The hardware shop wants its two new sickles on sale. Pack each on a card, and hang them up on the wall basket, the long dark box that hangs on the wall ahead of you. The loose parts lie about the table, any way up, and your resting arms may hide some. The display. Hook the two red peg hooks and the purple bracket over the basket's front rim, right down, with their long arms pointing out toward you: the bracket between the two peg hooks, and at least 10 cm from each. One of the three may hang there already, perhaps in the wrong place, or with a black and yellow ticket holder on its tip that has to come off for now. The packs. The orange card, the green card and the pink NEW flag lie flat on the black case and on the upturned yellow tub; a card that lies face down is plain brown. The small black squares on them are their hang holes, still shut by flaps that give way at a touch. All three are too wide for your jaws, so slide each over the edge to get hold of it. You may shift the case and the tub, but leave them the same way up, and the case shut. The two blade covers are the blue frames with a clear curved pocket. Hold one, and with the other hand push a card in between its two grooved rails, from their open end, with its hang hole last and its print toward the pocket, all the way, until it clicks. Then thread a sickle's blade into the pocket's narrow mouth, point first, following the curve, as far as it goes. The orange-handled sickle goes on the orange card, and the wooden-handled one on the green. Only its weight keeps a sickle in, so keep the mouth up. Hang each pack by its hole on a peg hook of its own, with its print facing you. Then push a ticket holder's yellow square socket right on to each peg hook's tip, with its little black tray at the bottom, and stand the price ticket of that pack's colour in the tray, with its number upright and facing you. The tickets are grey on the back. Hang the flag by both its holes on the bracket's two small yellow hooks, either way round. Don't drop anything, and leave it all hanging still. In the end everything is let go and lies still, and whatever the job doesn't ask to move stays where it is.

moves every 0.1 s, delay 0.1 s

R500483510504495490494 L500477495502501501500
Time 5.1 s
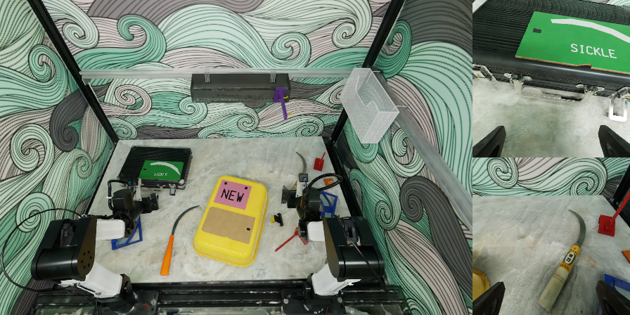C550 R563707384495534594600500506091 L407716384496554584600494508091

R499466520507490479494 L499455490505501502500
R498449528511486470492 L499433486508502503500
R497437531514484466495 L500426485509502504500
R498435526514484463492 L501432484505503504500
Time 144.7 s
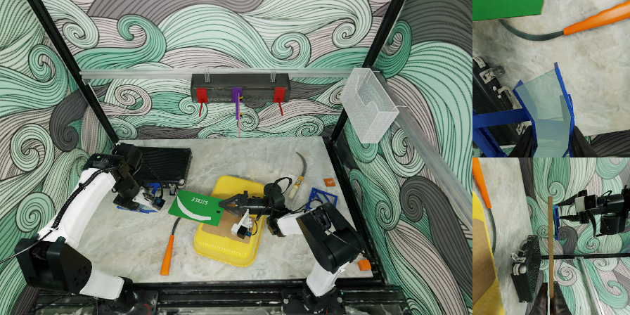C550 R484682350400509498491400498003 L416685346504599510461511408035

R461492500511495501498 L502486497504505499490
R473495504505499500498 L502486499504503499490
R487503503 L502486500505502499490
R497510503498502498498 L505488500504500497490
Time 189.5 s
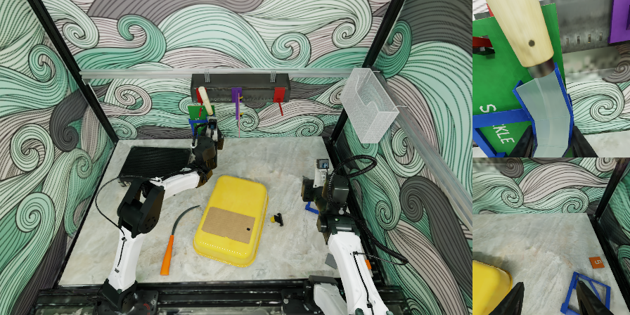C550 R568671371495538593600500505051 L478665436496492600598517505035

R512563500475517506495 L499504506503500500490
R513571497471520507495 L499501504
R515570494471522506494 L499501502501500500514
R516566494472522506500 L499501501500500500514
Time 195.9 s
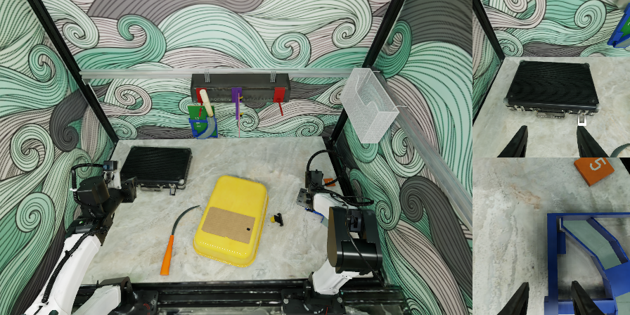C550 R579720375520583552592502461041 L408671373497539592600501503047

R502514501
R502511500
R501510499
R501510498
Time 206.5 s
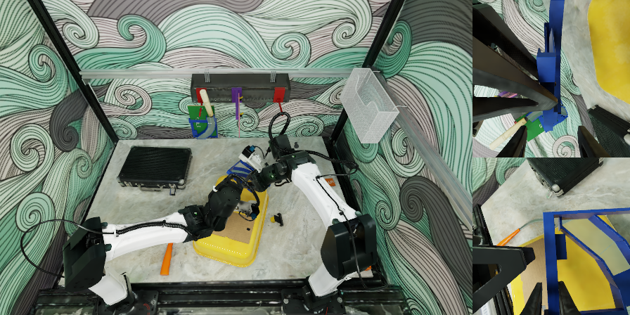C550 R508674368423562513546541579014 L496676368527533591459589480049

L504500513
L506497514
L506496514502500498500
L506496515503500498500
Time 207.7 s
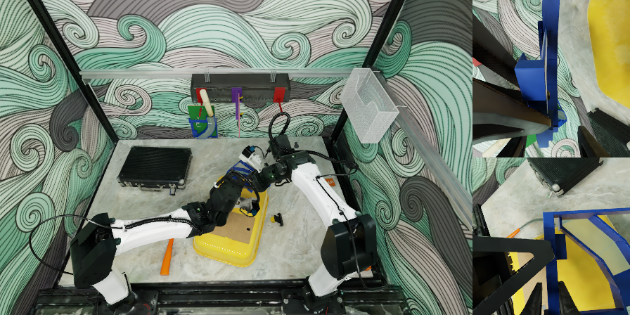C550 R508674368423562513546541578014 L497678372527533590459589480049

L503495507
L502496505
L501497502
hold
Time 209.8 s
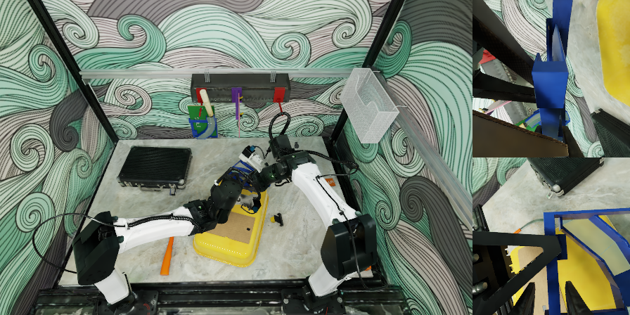C550 R508674368422562513546541579028 L498677374527531591459590482018

hold
hold
L500498501
R512490499
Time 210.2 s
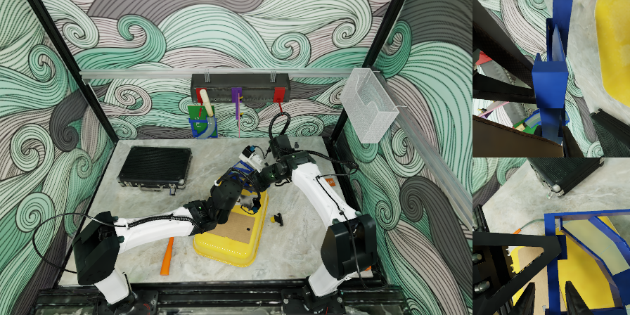C550 R508674368422562513546541579028 L498677374527531591460590482018

R525480497
R534469504503506504513
R538464511507510507513
R536462518513514512520 L478499484498494496490
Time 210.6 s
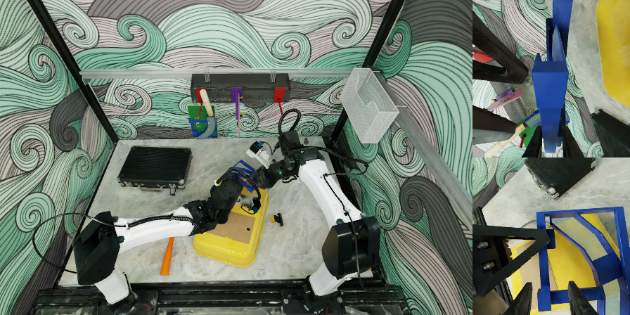C550 R515669370422561517549541577037 L498677374527531591460590482018

R532457526519516515514 L458499468495488491490
R524461539525515517516 L436497457495482487490
R516465552528514518509 L428489454497478483490
R510465556531512519505 L426490460499477477490
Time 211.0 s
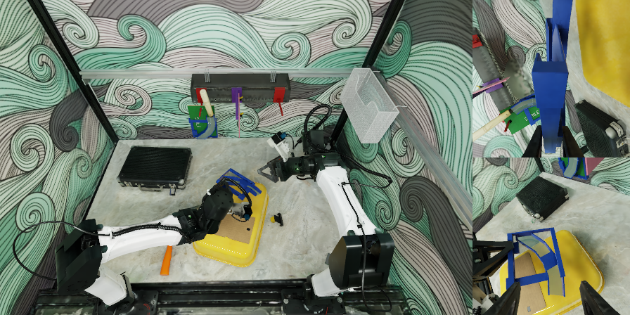C550 R527661380420543541557535574062 L484678363520533592471592473018

R508460555534510519500 L426499465498476475490
R509452544537508519500 L439502476497478471490
R510447535539506519500 L454500484496481466490
R511447517539503519500 L472495494495485462490
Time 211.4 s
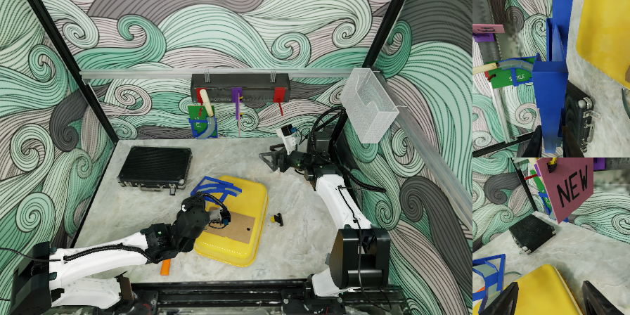C550 R529655393419515557559524577063 L468677354512531594504595469018

R512446504540501519500 L481494499494488460490
R509454497531501514500 L490492502493491459490
R505462496522501509500 L496491503493494459490
R503470496514501505500 L500489503493496459490
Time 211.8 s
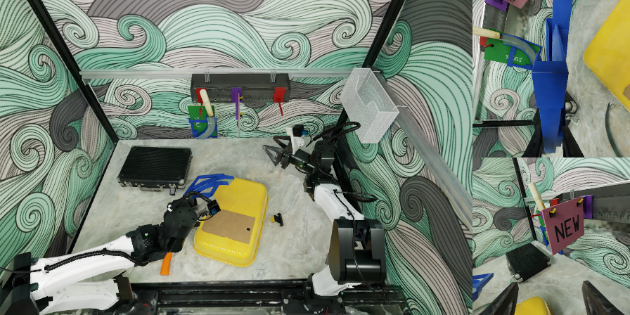C550 R531647395419488557556510582063 L465673354514530594543584467018

R503481498508501503500 L502486503493497458490
R504490500504502502500 L504481503493498456490
R504493501503502502500 L505477503493499455490
R504496502501502502500 L509472505493501455490
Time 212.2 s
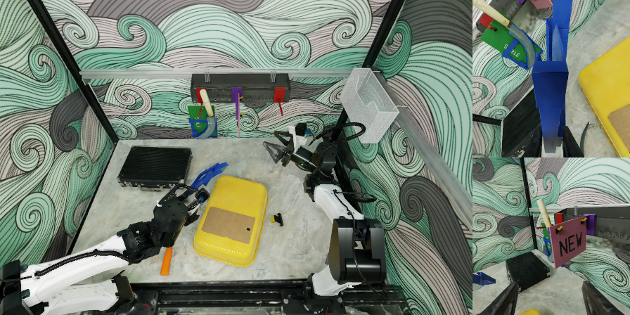C550 R530642394419482555555505583063 L467668356523529593573558464018

R503499502 L514468507493502455490
R503501502 L530462517494506458490
R502503502 L545453527496508461490
R502503502 L560452538500511471490
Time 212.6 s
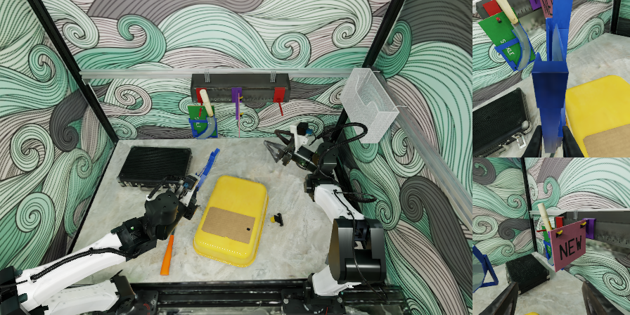C550 R531641394419481555555505583063 L473661361534527590588524460018

R501502502 L567457542503513481490
R501501502 L568468544506513489490
L567475545508513493490
L564483547510513495490
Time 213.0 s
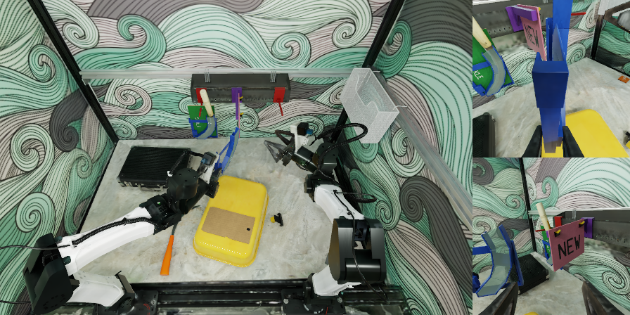C550 R531642394420481556556506582063 L494656375546522586586512450018

L563488548511513497490
L542484532510509497490
L522479515509506497490
L506474502508504497490
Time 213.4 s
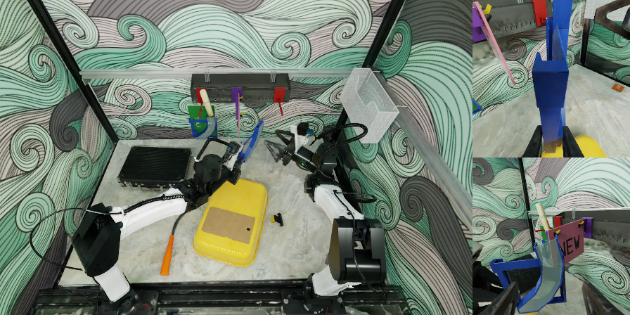C550 R531642394420481556556506582063 L509661387554520582581514443018

L503470502507502497490
L501473502506501497490
L501475502506501497490
L500480501505501498490
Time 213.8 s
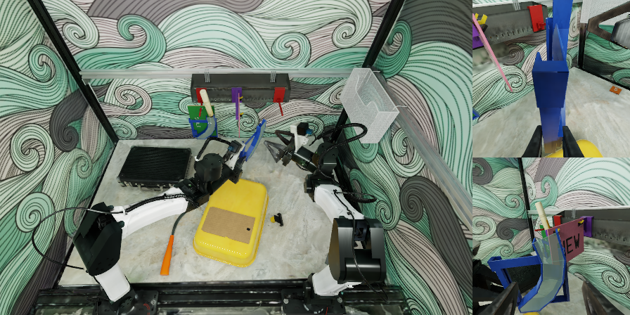C550 R531642395420481557556507582063 L510657387556516581580514442018

L499486500503500499490
L498490500
L498492500
L498496499
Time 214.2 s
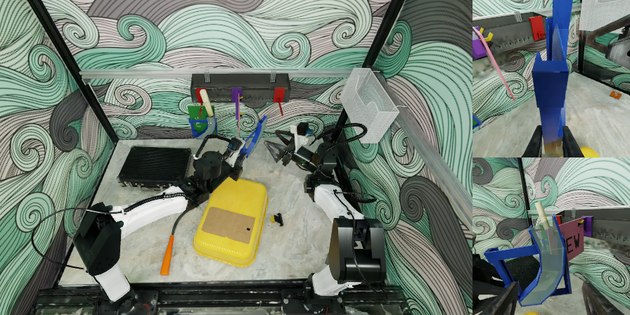C550 R531642395420482557556507582063 L510654387556514582580515442018

L498497499
L498498499
hold
hold
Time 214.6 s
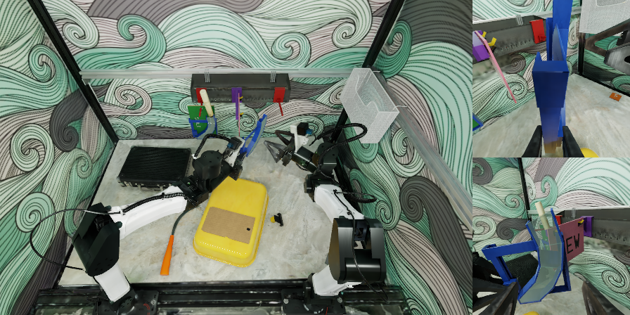C550 R531642395420482557556507582063 L510653387556513582580515442018

L499503500
L500503500
L500503500
L500503500
L500502500
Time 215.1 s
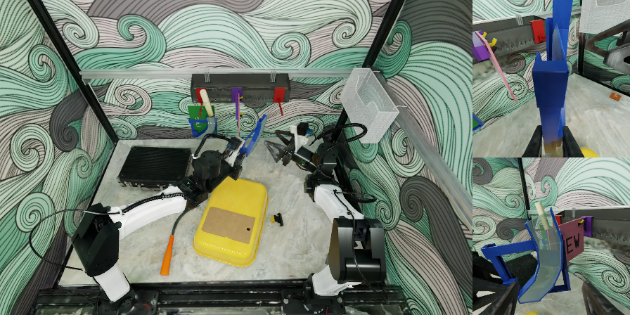C550 R531642395420482557556507582063 L510653387556513582580515442018

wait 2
R495499503501500500500
R491498506502500500500
R488497508
R486495509503501500500
R486494508504501500500
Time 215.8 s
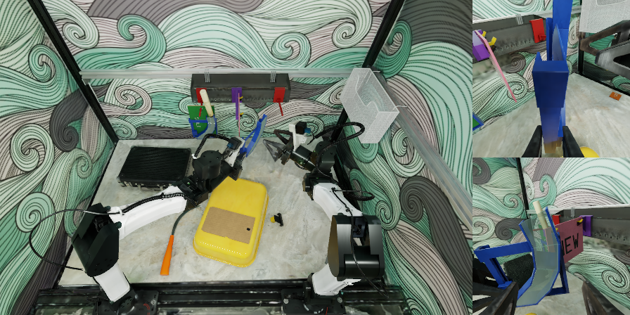C550 R529643397420481557557507582063 L510653387556514582580515442018

R487494508503501500500
R492495505503501500500
R492495504
R492495504
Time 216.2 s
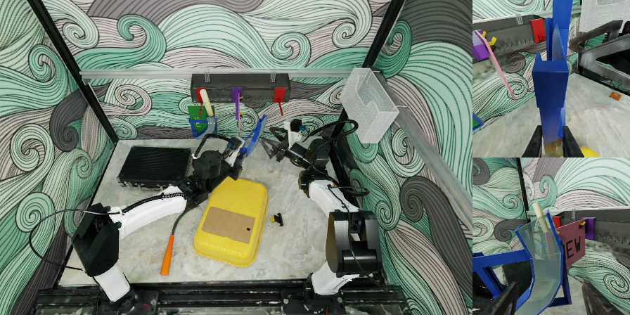C550 R527642399420481557557507582063 L510653387556514582580515442018

R491495505
R490495505
R490496505
R490497505
